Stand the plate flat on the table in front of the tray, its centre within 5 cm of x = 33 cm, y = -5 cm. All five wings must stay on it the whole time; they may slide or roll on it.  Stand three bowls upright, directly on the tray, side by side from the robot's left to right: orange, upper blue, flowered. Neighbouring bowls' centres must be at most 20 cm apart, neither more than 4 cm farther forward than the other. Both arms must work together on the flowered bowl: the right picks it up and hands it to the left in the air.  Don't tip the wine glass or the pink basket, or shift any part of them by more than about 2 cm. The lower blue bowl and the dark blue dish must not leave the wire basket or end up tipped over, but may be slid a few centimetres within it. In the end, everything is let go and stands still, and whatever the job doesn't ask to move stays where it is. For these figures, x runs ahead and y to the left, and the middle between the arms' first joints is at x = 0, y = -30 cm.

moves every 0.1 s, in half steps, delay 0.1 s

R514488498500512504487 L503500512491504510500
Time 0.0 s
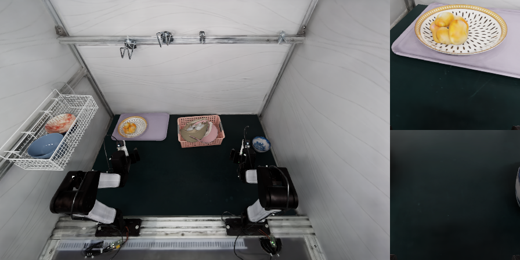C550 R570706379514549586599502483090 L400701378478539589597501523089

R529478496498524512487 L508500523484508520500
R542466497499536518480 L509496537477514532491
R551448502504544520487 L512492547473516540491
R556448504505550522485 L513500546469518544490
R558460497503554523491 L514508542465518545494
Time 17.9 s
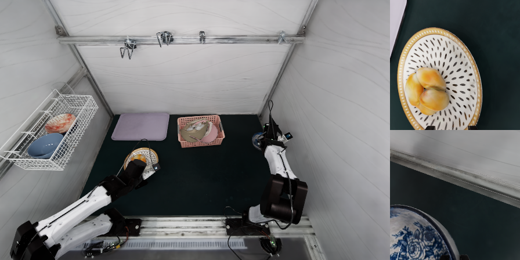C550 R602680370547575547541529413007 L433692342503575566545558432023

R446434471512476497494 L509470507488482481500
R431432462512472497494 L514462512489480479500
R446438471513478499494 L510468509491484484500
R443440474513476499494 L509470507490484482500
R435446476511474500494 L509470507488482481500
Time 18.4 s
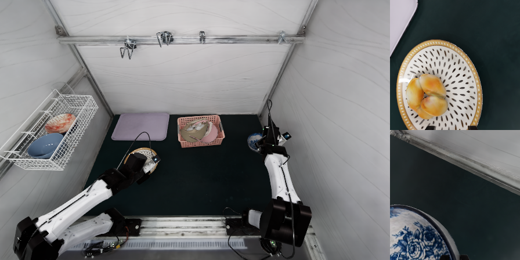C550 R593673363541574554552529420007 L436687344507577563558549434023

R420446471511468500494 L514462512489480479500
R439448478513476501494 L509470507491484484500
R438452483513478501494 L509472507490484482500
R429456487511476500494 L508470508490482481500
R413456485511468500494 L512462512489480479500
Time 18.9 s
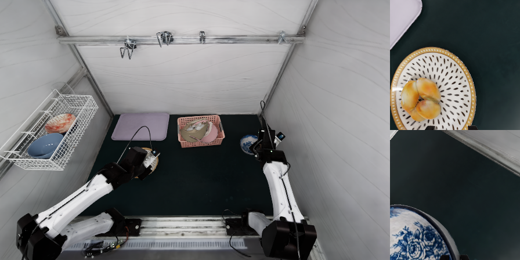C550 R580668358531574559565529430007 L439681347511579561570538439023

R438454487513478501494 L510468509491484484500
R441452495515480500494 L509470507490484482500
R433456500514478503494 L509472507488484481500
R413454505514472503494 L513464510489480479500
R440450506517482504494 L510470509491484484500
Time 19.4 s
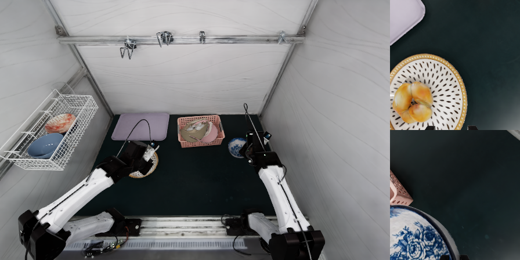C550 R565668355519576562578527443007 L442675349515579559580525445023

R441448514519484505494 L509470507490484482500
R436444523522484506494 L509470507488484481500
R417444529522478506494 L514462512489480479500
R436444529521486508494 L510470509491486484500
R438444533521488508494 L510472509490484482505
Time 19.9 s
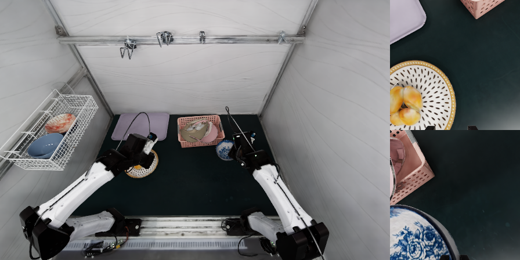C550 R550669355508578563587525458007 L446669352520579558588512453023

R431442538524486509494 L510472509488484481505
R409442541524478511494 L514464513489480479500
R431442538524484511494 L508470509491484484500
R430440539523484514494 L509472507491484484500
R421438540523482514494 L509472507488484483500
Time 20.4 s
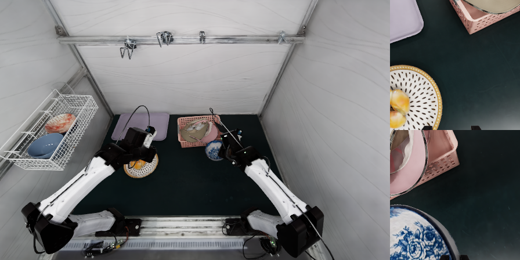C550 R538670357500578562592524470007 L449663354524578557592499462028

R401438542523474514494 L514464512489482479500
R421440538522480515494 L508472509491486484500
R420440536522478515494 L508472509490484482500
R414438537522476517494 L509472511488482481500
R395440538522470517494 L513464514489480479500
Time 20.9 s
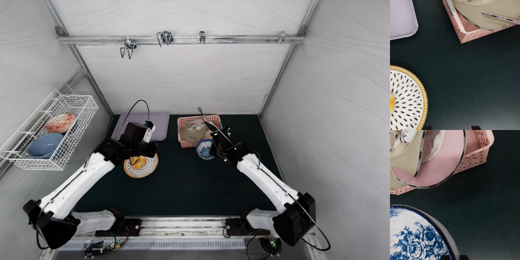C550 R526670360492578562595524482007 L452658356529577557595486471028

R415440534520476517494 L509472511491484484500
R415440534520476517494 L508476508489486485500
R408436535519474518494 L508476508489486485500
R390436538519470518494 L511472511488484483500
R409438532519476518494 L506480508493488488500
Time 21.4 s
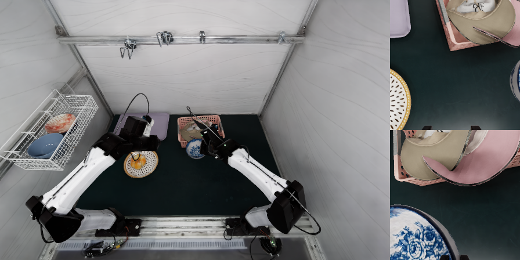C550 R512671364481578560597525497007 L455652358534575557594472481028

R411440531519476518494 L500488504493492494500
R414438528519476518494 L496498500496496500500
R409436532519474518494 L494498502
R412436529517476519494 L494498502
R430436524517480519494 L494498502
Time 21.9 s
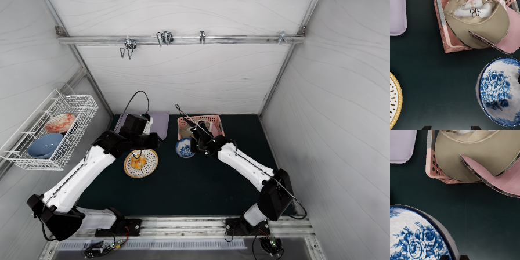C550 R499671367472578556596526511007 L456651359535575557593467485028

R438436522517484519494 L494498502
R445438519516486517494 L494498502
R445438519516486517494 L494498502
R449438518516488517494 L494498502
R451438517516488517494 L496498502
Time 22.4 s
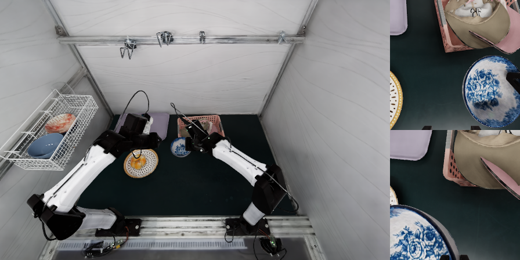C550 R493671369468578554595526518007 L456650359535575556593467486028

R451438517517490519494
R451438519517490519494
R455440517514490518494
R461438517514492518494
R465436515514494518494
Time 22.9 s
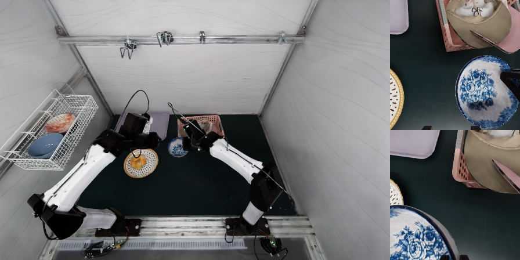C550 R489671370465578553594527522007 L456650359534576556594468487028

R471438513514496518494
R472440512514496518494
R472442512514496518494
R472442510514496518494
R472442510514496518494
R472442512514496518494
R472442512514496518494
R472442512514496518494
R472442512516496517494
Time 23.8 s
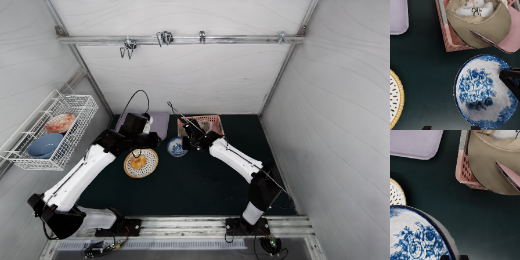C550 R489671370464577552593527523007 L456650359534576556594468486028

R472442512515496515494
R476444510513496516494
R478448509513498514494
R480452509512498512494
R482452510512498512494
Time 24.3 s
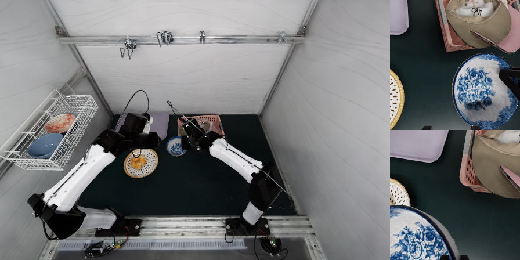C550 R488670370463576553593529524007 L456650359534576556594468486028

R482452510512498512494
R482452510512498512494
R482452510512498512494
R482452510512498512494
R483458507510498513494
R488470503508498509494
R496482500504500505494
R499486498
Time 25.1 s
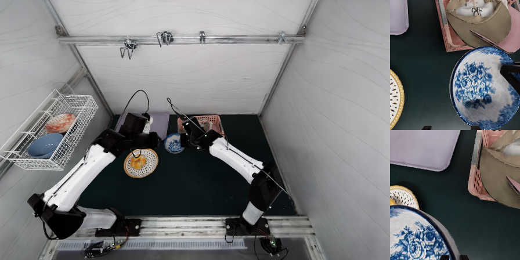C550 R485666372459572556591531526007 L456650359534576556594468486028

R501488497
R501486497
R501486497
R501486497 L505518507506500499500
R502488499 L511538515513500501500
R502488499 L517554523515500500500
R504488498 L517550530518498501500
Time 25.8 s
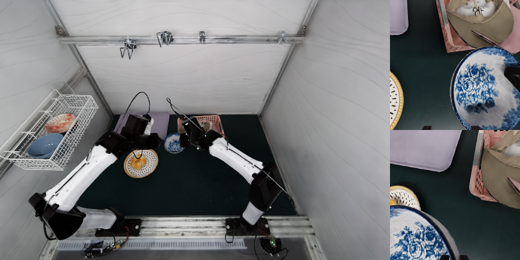C550 R485665371459572556591532526007 L456655360533576556594469486028

R502488499 L520524531521500498500
R504490498 L520512533518500497500
R504490498 L517512530514500496500
R504490498 L517516525510500498500
R504490498 L512522517
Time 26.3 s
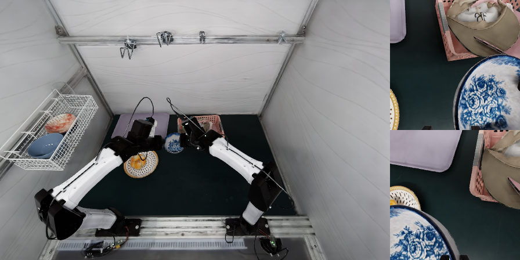C550 R485665372459572556591532526007 L458660365534571561594469484028

R504490498 L510522513
R504490498 L508520514
R504490498 L508522514
R504490498 L508526514
R503490497 L507526512
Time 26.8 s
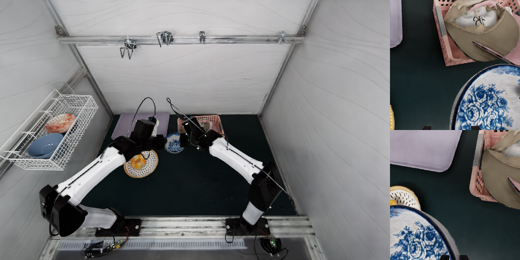C550 R485665372459572556591532526007 L460662368534570562594468484028

R503490497 L505522507
R501492497 L503518503
R502496499 L503514501
L503514501
L502514499
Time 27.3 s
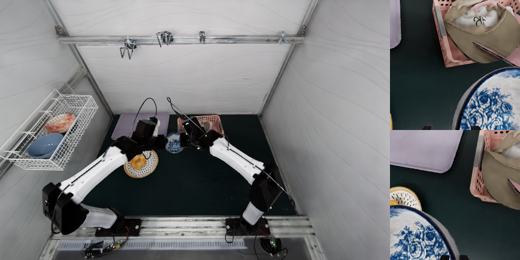C550 R485664371458571556591532527007 L461664369535570562593468484028

L502514499
L502514499
L502514499
L502514499
L500514500
L500514500
L500512500
L500510500
L500510500
L502508499
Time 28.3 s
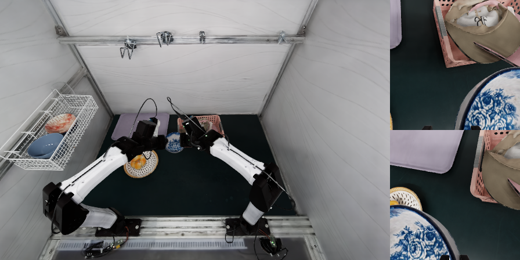C550 R485664371458571557591532527007 L461664369534570563594469484028

L502506499
L502506499
L502506499
L502506499
L502506499
L501506497
L501506497
L499504498
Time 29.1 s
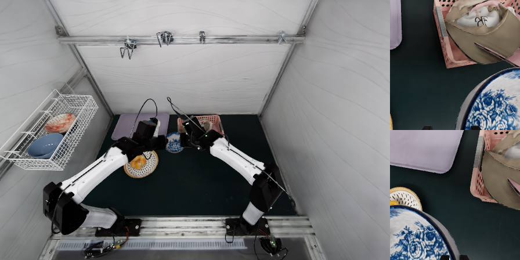C550 R485664371458571557591532527007 L461665369534570563594469484028

hold
hold
L499502498498500501472
L499502498498500501472
L490508498498496505489
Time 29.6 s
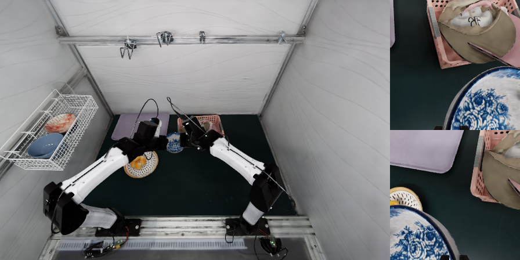C550 R485664371459571557591532526007 L463664369536569563593468482010

L488508497496500506492
L491508495496502506492
L491508493496504506493
L491508493496504506493
L491508493496504506493
R499502498500498500518 L492508492496504506493
R500502500500498500518 L492508492496504506493
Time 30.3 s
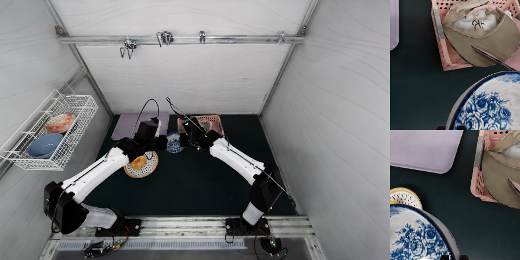C550 R485664371458571557591532526008 L462664369534569564594468485008

R500502500500498500514 L492508492495504504493
R504508500 L497498497
R506514499498502494500 L500488500
R508516499497502493500 L501486502502500495493
R517504488497502493500 L501484502504500494493
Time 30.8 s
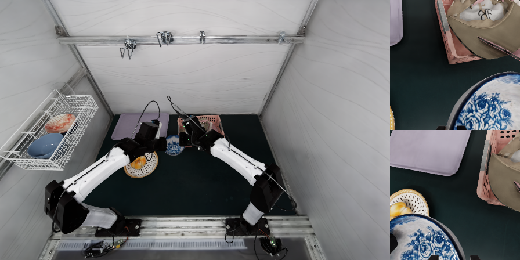C550 R484662371455569557589535528023 L461667368532572562595472484007

R524492479497502493500 L501484502504500494493
R541476463497502493500 L502484504504500494493
R557468450496502491500 L502480504504500494493
R555480455493502490500 L502478506503500492493
R567498458490502487500 L490480522503496492493
R577516461487502486500 L478480540503494492493
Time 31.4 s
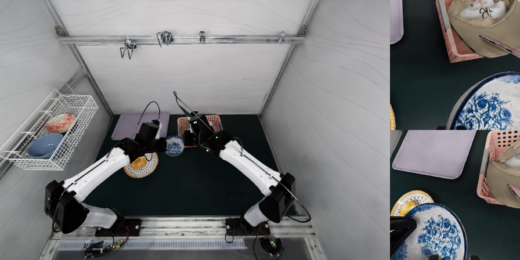C550 R490650365452565560588537530023 L461668368531573561595472484007

R570530466487502484500 L476480545503494492493
R560538468487502484500 L471474560504492489493
R547546471486500482500 L470462572508492488493
R542554476483500481500 L464456585509490485493
R533556480484500483500 L462460588510490487493
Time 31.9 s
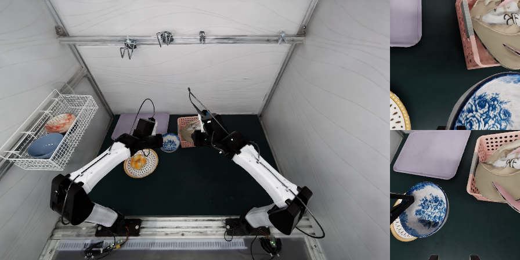C550 R500644361453563561588537529023 L453672376526576560596473492007

R522554484485500485500 L464466589510490487493
R514554487485500485500 L467468590510490487493
R511554491485500485500 L483462566512494488493
R512554493485502485500 L482460569514494487493
R512554493486502487500 L479462574514494487493
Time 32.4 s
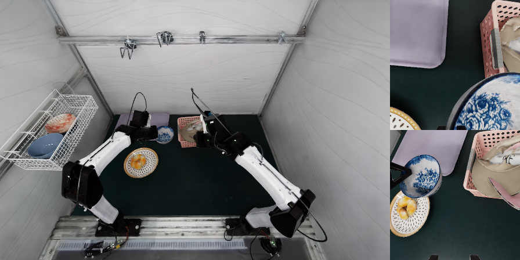C550 R502645360453564560588537530023 L444676390521577560596472502007

R512552493486502487500 L469466591514492487493
R513552494486502487500 L478466575513492490493
R513552494486502487500 L479472572513492490493
R513552494487502486500 L479472574513492490493
R510552493487502486500 L471476591515490489493
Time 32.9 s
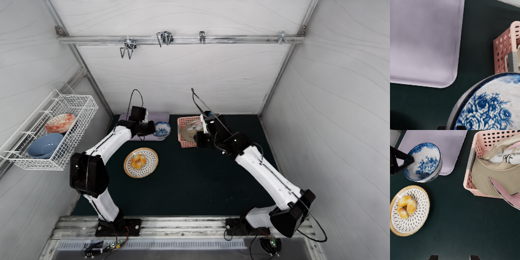C550 R502645360453565560588537530023 L438679401518578560595471508007

R510552493487502486500 L473472575515492489493
R510552493487502486500 L473478575516490491493
R510552493487502486500 L478478577516490491493
R510552493487502486500 L475480593518490490493
R508544494488502488500 L478474575516490491493
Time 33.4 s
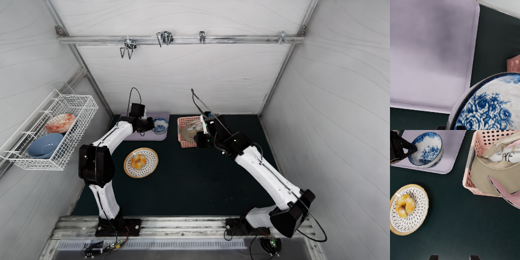C550 R502646359453566559588536529023 L433684412515578561595471514007

R507530497492502491500 L472484573516490491493
R504520500495502493500 L475488574516488491493
R503516503495502493500 L475492585516488491493
R502516504496502495500 L474510581516488491493
R502514504496502495500 L474522572514488492493
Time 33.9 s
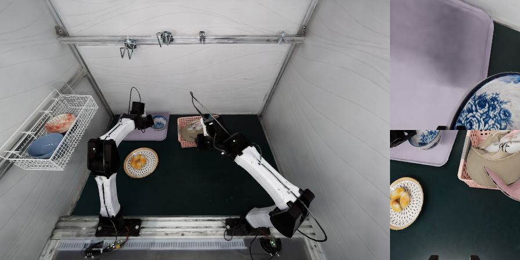C550 R503649358455569557589535528023 L428691424512577562594471518007

R500514504 L479516559515490494493
R500514504 L487508551517492493493
R500512504 L494498546518494492493
R501512506 L494490542520494491493
R501512506 L493494534517494493493
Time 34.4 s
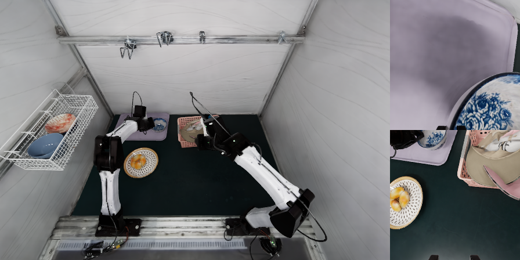C550 R503649358456569557590534528023 L426702429511578562593471520007

R500512504 L491504525512494493493
R498512505 L491508519508494492493
R498512505 L491500519508496492493
R501512506 L490496517508496494493
R501512506 L490494517508496494493
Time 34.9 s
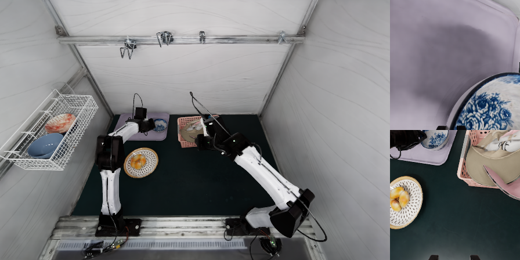C550 R503650358456569557590534528023 L426706430511577563593470520007

R501512506 L492496517508496494493
R498512505 L492500517508496494493
R498512505 L492498517508496494493
R500510504 L494496516508496492493
R502508504 L494496516507496495493
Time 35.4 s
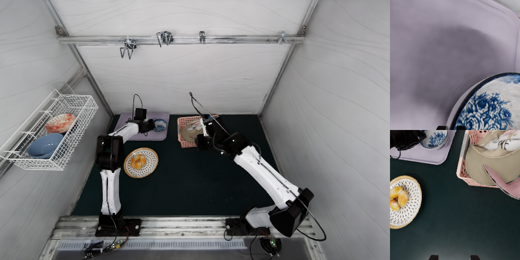C550 R503650358456570556590534528023 L426707430511576564593470520007

R500506504 L494496516507496495514
R500506504 L493496514507496495512
R500506504 L493496514507496495510
R500506504 L492502508502496495500
R499506503 L493506505500496496500
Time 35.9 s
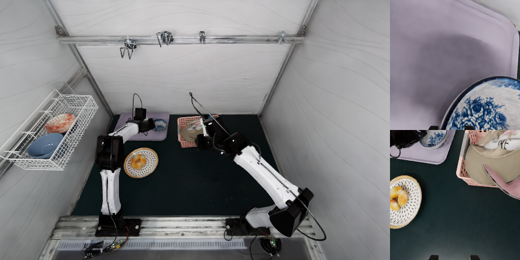C550 R503650358456570556590534528023 L426706432511574566593469519019

R499506503 L493506503500496496500
R500506504 L493506503500496496500
R502504504 L494506502498496496500
R502504504 L494506502498496494500
R499504503 L494506502498496494500
R499504503 L494506502498496494500
L494506502498496496500
R501504502 L494504502498496496500
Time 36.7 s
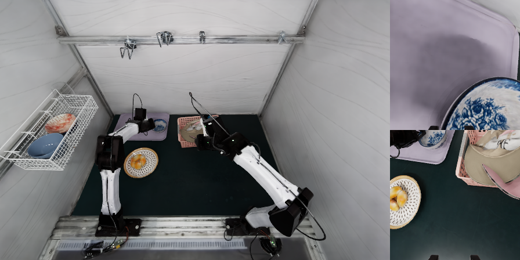C550 R503651358457570556590534528023 L425706432511574567593468519019

R501504502 L494504502
L494504502
L494504502
L494504502
L494504502
L494500502
L497498503
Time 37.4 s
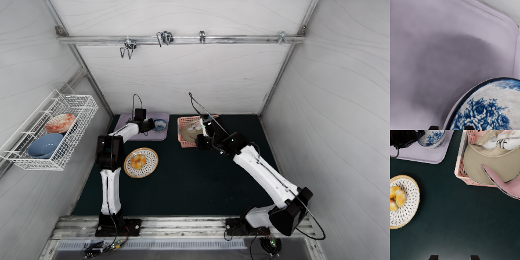C550 R503651359457571556590533527023 L425707432511574566592468521019

L499494503
L502494504
L502494504
L503494503
L503494503
L502492504
L502492504
L503494503
L503494501
L503494501
L503494501
L502470499
L500446496
L496414480
L492388466503500503500
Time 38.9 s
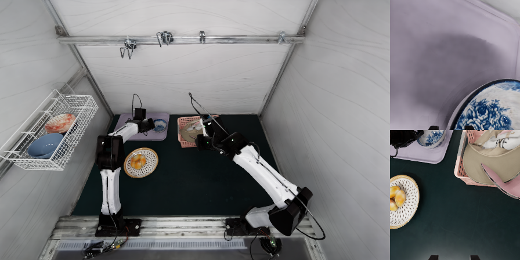C550 R504651359457571556590533527023 L424707432510575565592468522019

L481364434507500506500
L472344410513498510500
L476378423510498509500
L470392419510500513500
L467408412507500517500
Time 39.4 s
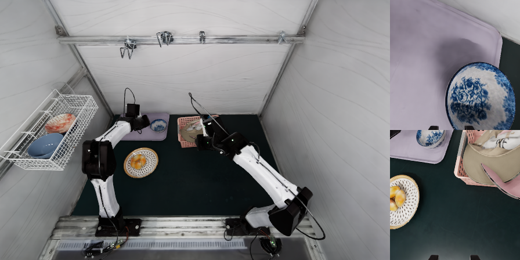C550 R504651359457571556590533527023 L422686421508572569592468522019

L462414386503500518500
L458388381508498518500
L459372383510498519500
L458376381511498521500
L458392377507498521500
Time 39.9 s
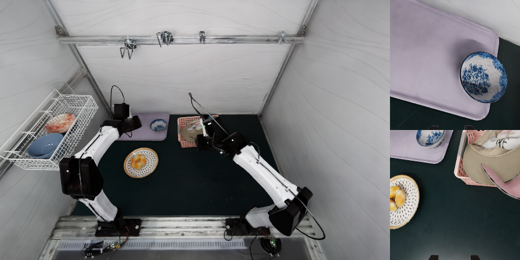C550 R504651359457571556590533527023 L415668403502569573594474523019

L458408372501498522500
L457414373499498522500
L458416372499498522500
L458412370501500522500
L459404369502500521500
